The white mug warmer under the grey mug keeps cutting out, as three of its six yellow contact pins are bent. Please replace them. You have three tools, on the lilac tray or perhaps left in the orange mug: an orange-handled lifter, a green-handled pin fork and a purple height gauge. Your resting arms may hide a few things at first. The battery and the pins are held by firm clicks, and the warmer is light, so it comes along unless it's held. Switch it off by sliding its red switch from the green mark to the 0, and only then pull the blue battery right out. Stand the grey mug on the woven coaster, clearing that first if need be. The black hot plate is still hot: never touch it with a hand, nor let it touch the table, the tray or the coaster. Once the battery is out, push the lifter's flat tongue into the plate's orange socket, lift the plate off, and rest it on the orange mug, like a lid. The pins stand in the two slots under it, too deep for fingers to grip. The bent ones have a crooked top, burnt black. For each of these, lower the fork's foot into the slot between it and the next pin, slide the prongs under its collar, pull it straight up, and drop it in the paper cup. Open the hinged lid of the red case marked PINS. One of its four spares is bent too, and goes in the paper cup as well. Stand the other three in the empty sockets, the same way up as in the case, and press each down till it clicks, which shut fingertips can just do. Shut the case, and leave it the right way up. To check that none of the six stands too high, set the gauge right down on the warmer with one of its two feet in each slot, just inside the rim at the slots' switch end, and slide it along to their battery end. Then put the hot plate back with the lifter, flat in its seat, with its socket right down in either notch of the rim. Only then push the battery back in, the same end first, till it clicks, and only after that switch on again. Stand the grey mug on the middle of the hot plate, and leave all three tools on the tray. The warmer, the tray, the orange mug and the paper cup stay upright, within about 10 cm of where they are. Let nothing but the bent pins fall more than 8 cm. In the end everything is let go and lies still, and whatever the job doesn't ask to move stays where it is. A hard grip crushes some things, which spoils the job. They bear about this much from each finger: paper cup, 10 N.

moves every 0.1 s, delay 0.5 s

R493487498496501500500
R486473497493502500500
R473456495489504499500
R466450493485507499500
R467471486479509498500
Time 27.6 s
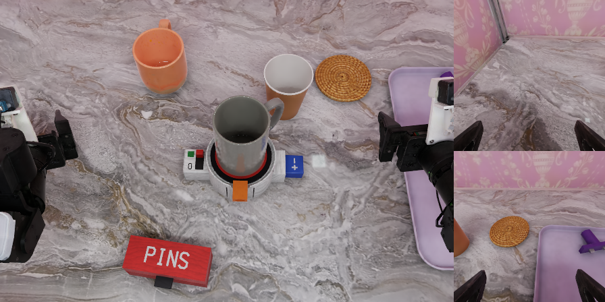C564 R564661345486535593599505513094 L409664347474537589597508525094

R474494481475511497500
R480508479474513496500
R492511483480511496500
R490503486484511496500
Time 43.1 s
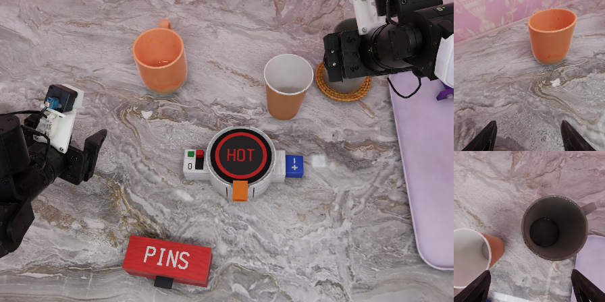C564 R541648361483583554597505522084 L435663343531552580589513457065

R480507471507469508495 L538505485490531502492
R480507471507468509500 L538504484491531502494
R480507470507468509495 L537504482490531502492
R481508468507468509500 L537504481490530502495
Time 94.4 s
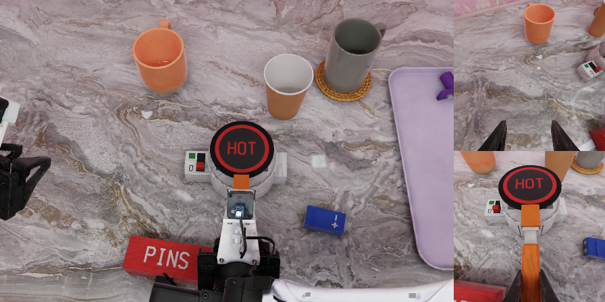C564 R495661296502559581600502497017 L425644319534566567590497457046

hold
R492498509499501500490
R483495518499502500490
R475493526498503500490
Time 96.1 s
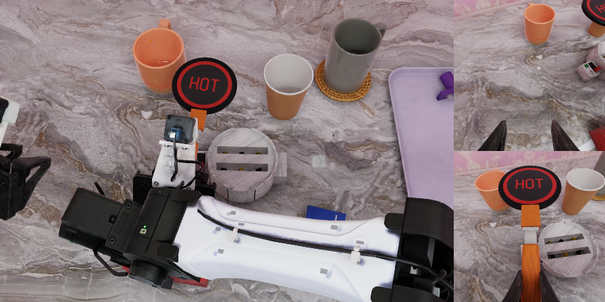C564 R476649318510555583599505485017 L425644319534566567590497457046

R493517506493499497490
R493517506493499497490
R493518505494499497490
R492518505494499497490
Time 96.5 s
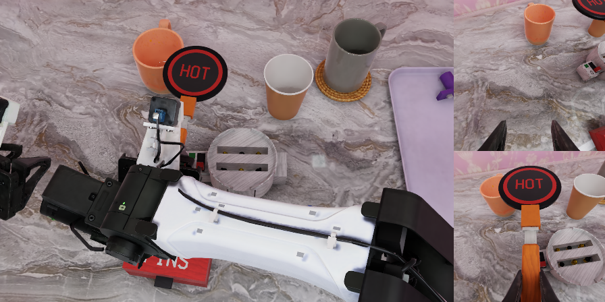C564 R472647322512556582598504483017 L425644319534566567590497457046

R494519503494499497490
R496519502494499497490
R498519500494499497490
R498519500494499498490
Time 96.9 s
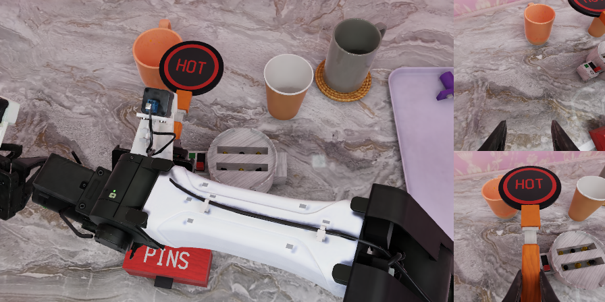C564 R470646324513556582598504482017 L425644319534566567590497457046

R497519500494499498490
R497519500494498498490
R498517500495499498490
R499511500497499499490
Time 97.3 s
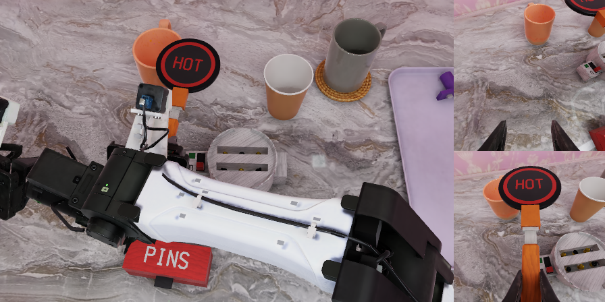C564 R469646325514557581598503481017 L425644319534566567590497457046

R499505500
hold
hold
hold
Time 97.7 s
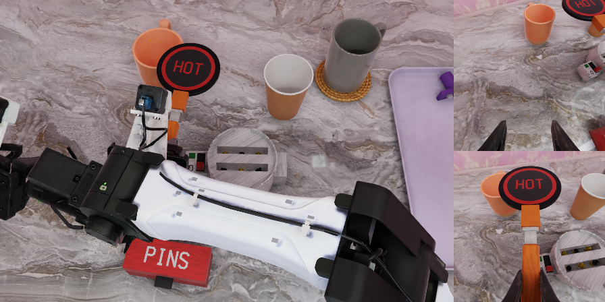C564 R469649326515559580598501481017 L425644319534566567590497457046

hold
hold
hold
hold
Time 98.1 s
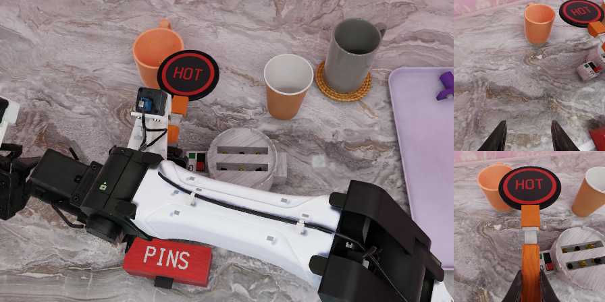C564 R469651325515561578598499482017 L425644319534566567590497457046

hold
hold
hold
hold
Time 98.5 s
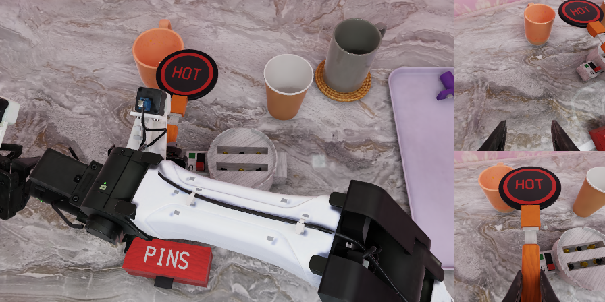C564 R468651326514560578598500482017 L425644319534566567590497457046

hold
R496499510500497500490
R493499521500493500490
R489499530500490500490
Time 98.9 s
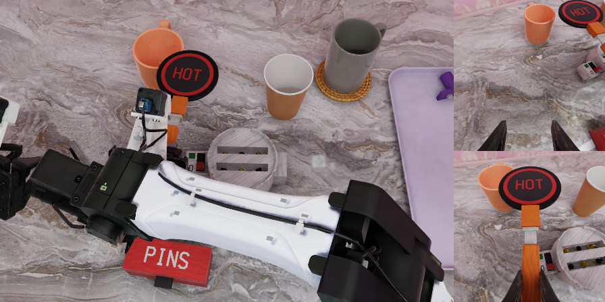C564 R469651325514560578598500482017 L425644319534566567590497457046

R485500533500488501490
R480497533500486502490
R476497530500485503490
R478499521500488503490
R478503518500489503490
R479505516500490503490
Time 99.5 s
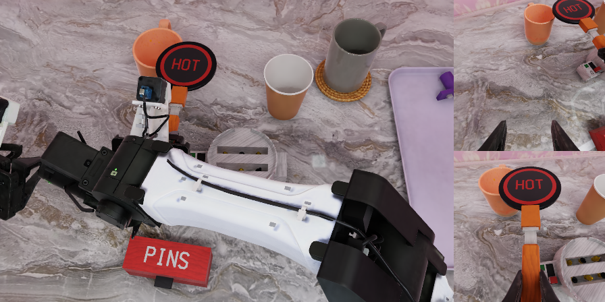C564 R469652332512560579599498486017 L425644319534566567590497457046

R479505515500491503490
R482505511500493504490
R484505507501495505490
R484501504501496506490
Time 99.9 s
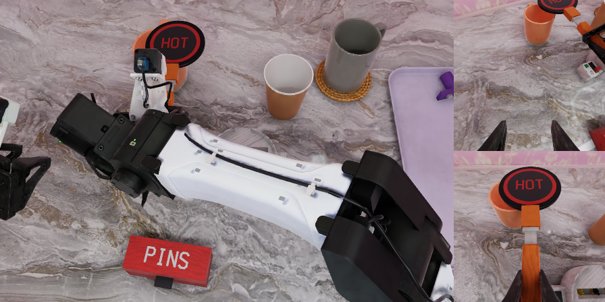C564 R467651341505560580600497496017 L425644319534566567590497457046

R485503502501497506490
R487506501500497505490
R488508500500497505490
R489510500499497505490
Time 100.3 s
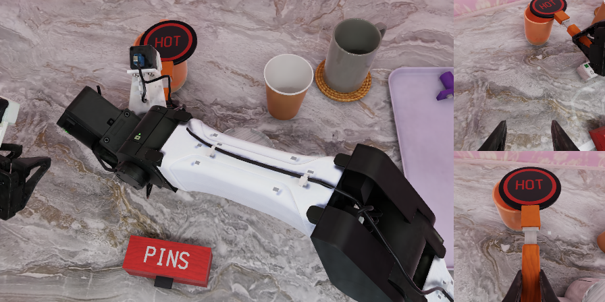C564 R465655345502561579600495502017 L425644319534566567590497457046

R489511500499498505490
R488507500499498505490
R488506500496498505490
R489506500493498505490
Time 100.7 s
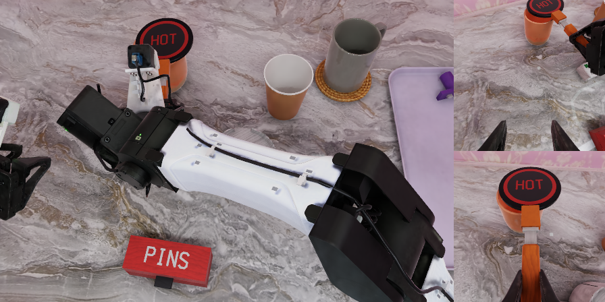C564 R464655345500560580600496503017 L425644319534566567590497457046

R489505500494498505490
R490504499494498505490
R491505498495498504490
R491505498496498504490
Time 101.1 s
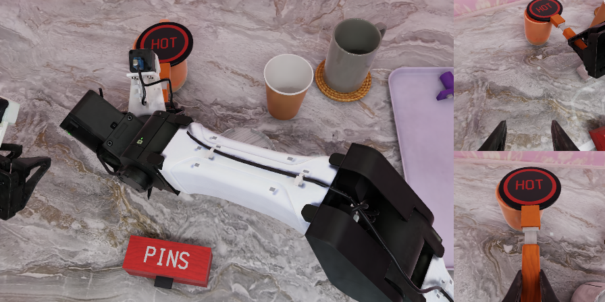C564 R464657345500560580600496503017 L425644319534566567590497457046

R490504498496498504490
R490505498497498504490
R492505498497498504490
R494505498497499502490
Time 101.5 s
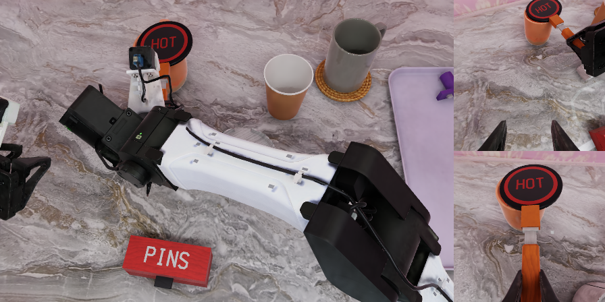C564 R464657346499562579600497503017 L425644319534566567590497457046

R495504498
R496504498
R498504497
R500504497
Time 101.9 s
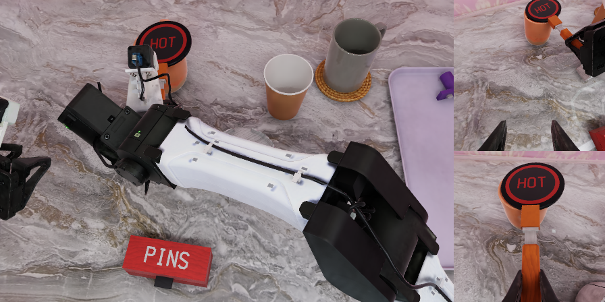C564 R463657346498563578600498504017 L425644319534566567590497457046

R500504497
R500504497
R500503498
R500503498
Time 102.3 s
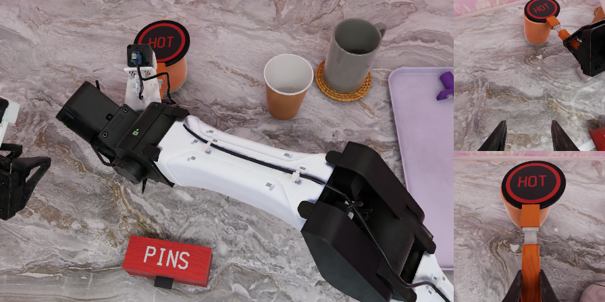C564 R462657346497564577600501503017 L425644319534566567590497457046

R500503498
R501503498
R501503499
R501503499
R501503499
R501503499
R501503499
R501503499
R501503499
R500500499
R499498498
R496498498
R495497498
R495498499
R496498499
R496501499
R496503499
R496503499
R496503499
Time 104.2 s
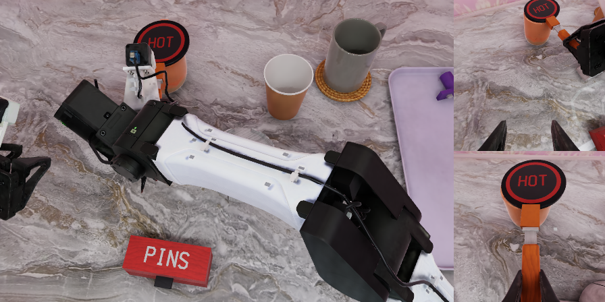C564 R462657346498564576600500504017 L425644319534566567590497457046

R496503499
R496503499
R496503499
R497502499
R497501498
R498501498
R498501498
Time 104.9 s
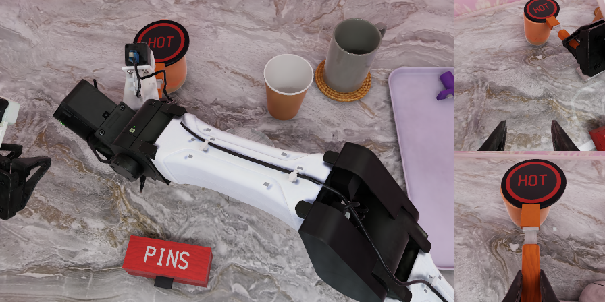C564 R461657346498564577600499503017 L425644319534566567590497457046

R498501498
R498500498
R499500499
R499500498
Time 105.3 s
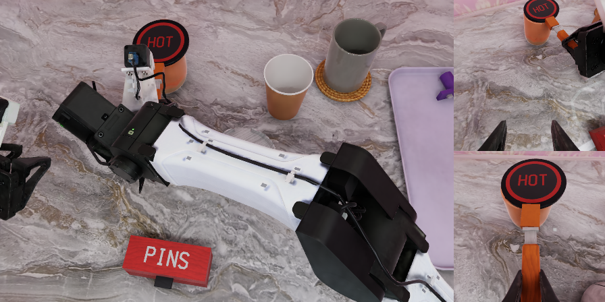C564 R461658346498564577600499503017 L425644319534566567590497457046

R499500498
R499500498
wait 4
R502499501
R503499503
R503499503
R503499503501501500526
R503499502501501500526
R503498503502501500520
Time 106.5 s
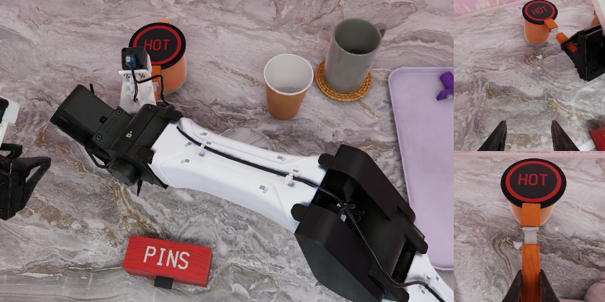C564 R460658345497564576600500504017 L425644319534566567590497457046

R506493507504503499500
R505490508505503500500
R504489508505503500500
R503478503505502500500
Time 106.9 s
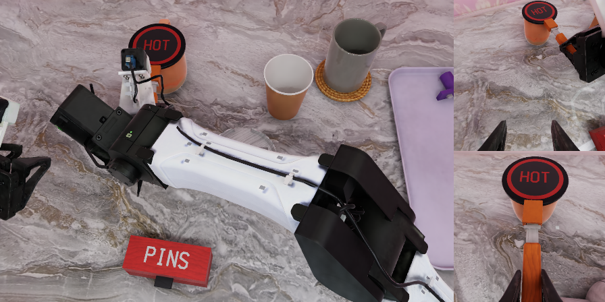C564 R459659344495566575600501506031 L425644319534566567590497457046

R502466499505502500500
R505456494503501501500
R509446492503502502500
R523455490501502503500
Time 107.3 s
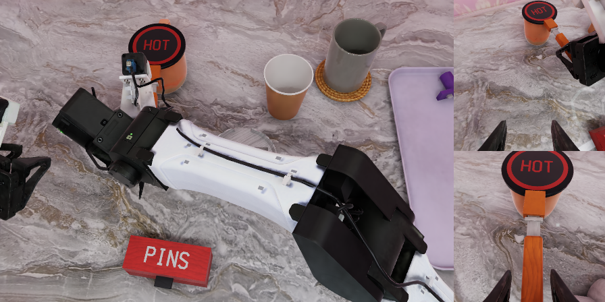C564 R460661343495568574600501506041 L425644319534566567590497457046

R535462491501503504500
R545473493500504504500
R533479498501503506500
R531485502500504507500
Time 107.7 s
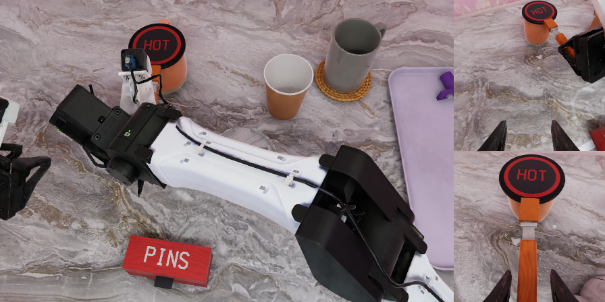C564 R461658343498567575600498505041 L425644319534566567590497457046

R532488501500503508500
R537489498499502507500
R528484499500502508500
R526482501500502509500
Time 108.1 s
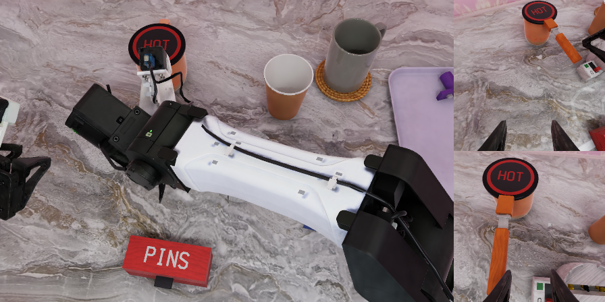C564 R472652339501568573600494504041 L425644319534566567590497457046

R528486500500501509500
R537491497498501507500
R529489498499501506500
R526487499500500507505
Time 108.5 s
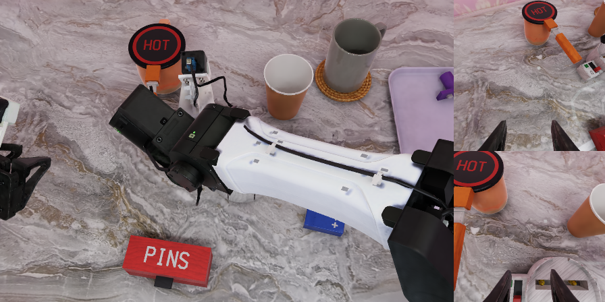C564 R485654338505570571600493500041 L425644319534566567590497457046

R528490498500500507505
R537494496499500506500
R528491499500501506500
R526490499500500506500
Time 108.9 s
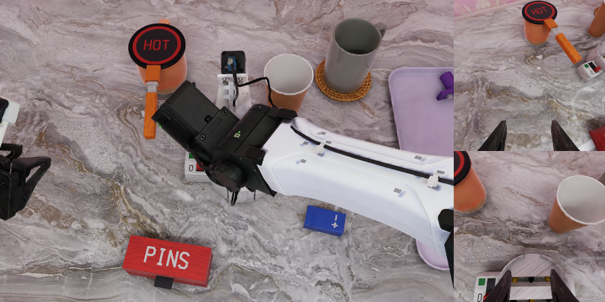C564 R497654337506572569600495496041 L425644319534566567590497457046

R527492499500500506500
R537495497498500506500
R529493498499500505500
R526492498500499506500
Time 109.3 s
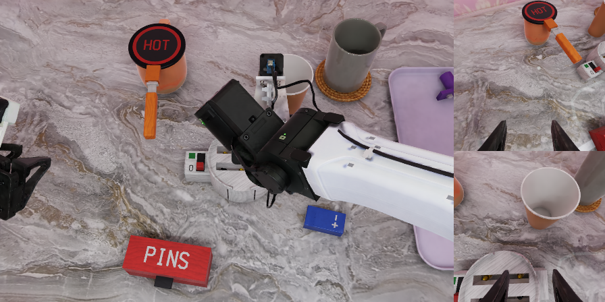C564 R509655335507574567600496494046 L425644319534566567590497457046

R527494498500499505500
R534498496499499505500
R528495499500500505500
R526495498500499505505
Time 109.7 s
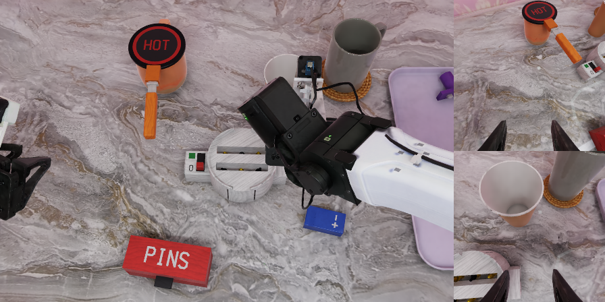C564 R521656334509576565600497491046 L425644319534566567590497457046

R527495498500498505505
R535497497499499505500
R526496498500498505500
R524496498500497505500
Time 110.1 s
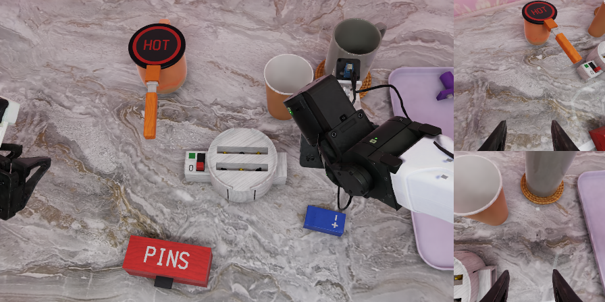C564 R533657333510577562599497488046 L425644319534566567590497457046

R526497498500497504500
R534498497500498504500
R525496498501498504500
R524497498501497504500
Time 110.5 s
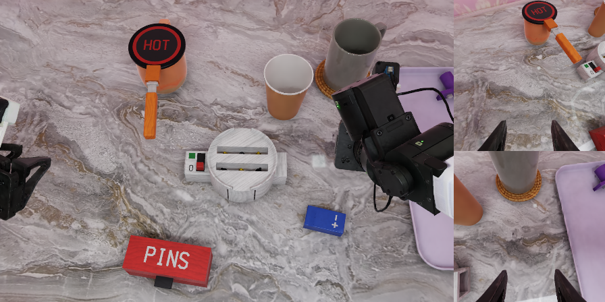C564 R545659331511579560599498484050 L425644319534566567590497457046

R526498499501497504500
R534499498500498504500
R525497500501497504500
R523496500501496504500
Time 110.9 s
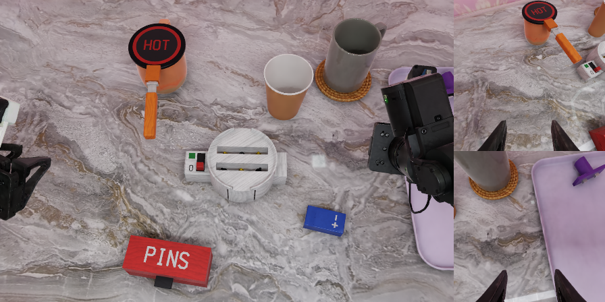C564 R557660330512582557598498482050 L425644319534566567590497457046

R525498499501495503500
R533499498501497503500
R525498499502496503500
R523497501502495503505
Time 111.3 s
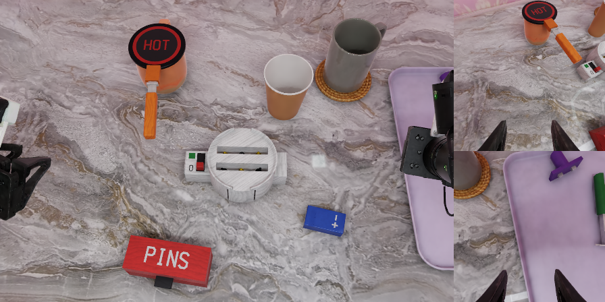C564 R569662328513583553598498478050 L425644319534566567590497457046

R523498501502495503505
R526499501501496503500
R523499503502496502500
R513495506503495502500
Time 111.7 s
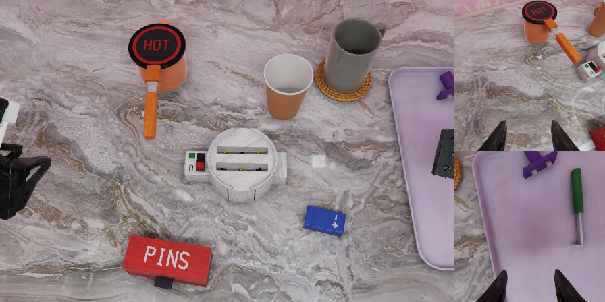C564 R581663327514585550597499476050 L425644319534566567590497457046

R510492508504495502500
R509490510505496502500
R510490510505497502500
R509489510505497502500
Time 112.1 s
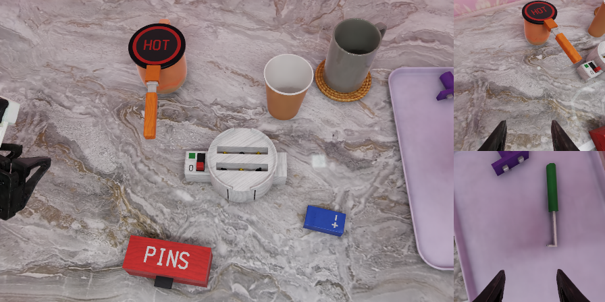C564 R591665324514587547597499474054 L425644319534566567590497457046

R507489510505497502500
R507489511505497501500
R506490510505497501500
R507490509505498502500
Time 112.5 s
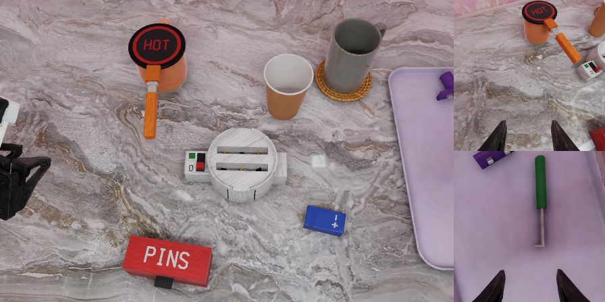C564 R596667323513588545597499475054 L425644319534566567590497457046

R505489509505498502500
R502488510506498502500
R499488511506497501500
R498489510505497502500
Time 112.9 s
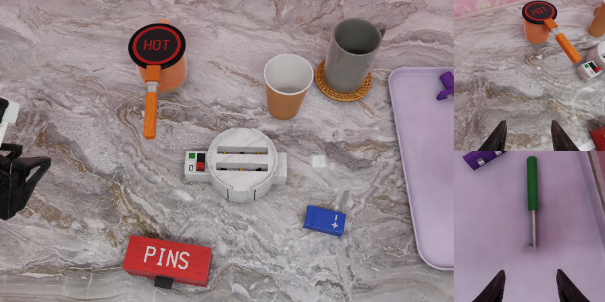C564 R599667323513588545597499475054 L425644319534566567590497457046

R499489510505498502500
R499489510505498502500
R499491508505498501500
R499495505503499501500
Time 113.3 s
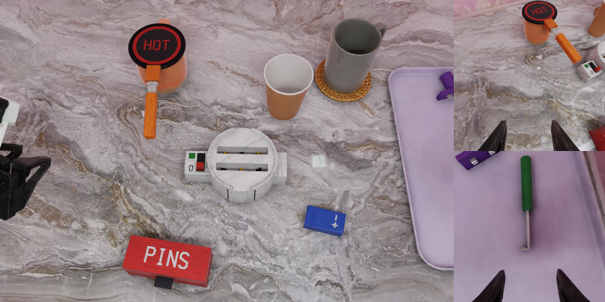C564 R601667323513589545597499475054 L425644319534566567590497457046

R499496503
R500497502
R501497501
R501497501
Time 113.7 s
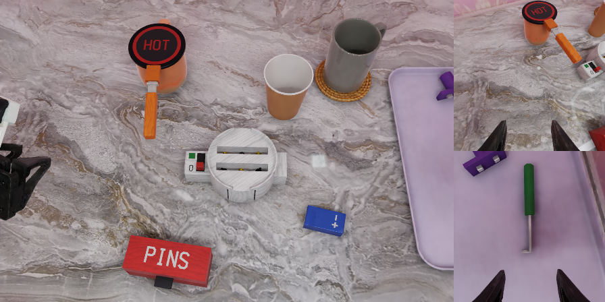C564 R601666324511588547597500476054 L425644319534566567590497457046

R501498501
R501498501
R501498501
R501498500
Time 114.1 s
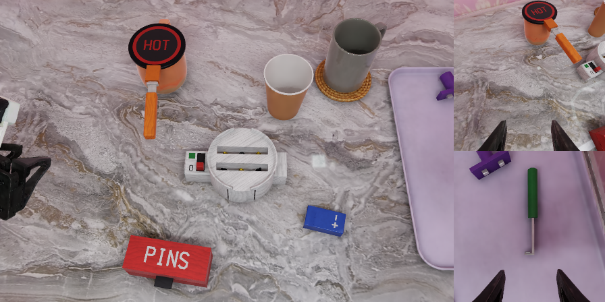C564 R600665325510587548597502477054 L425644319534566567590497457046

hold
hold
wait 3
R503508506500500500491
R505516513500500500491
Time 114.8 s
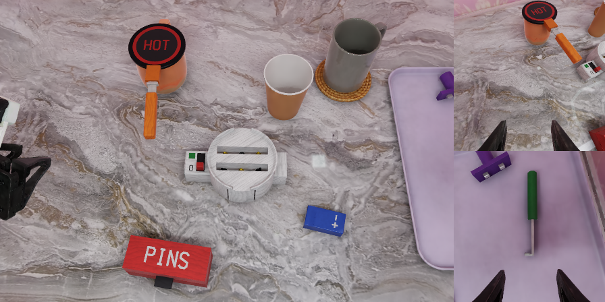C564 R600665325510587549597501477054 L425644319534566567590497457046

R506524519499500500483
R506527519499500500487
R505522518500500499493
R505517516501500499494
R504514515501500499494
R502514512
